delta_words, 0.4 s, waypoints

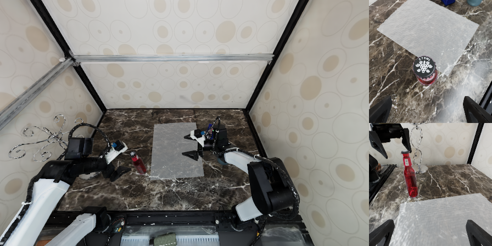R 11 617 367, -98 19 10, 10 1 99, 94. L -272 594 268, 52 74 43, 61 3 -79, 94. Camera 797, 1 77 64, 100 -1 0

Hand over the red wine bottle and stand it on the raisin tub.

R right 0 tipaway 0 open 1 L left 1 down 42 away 1 tipaway 11 cw 3 tipright 16 open 1
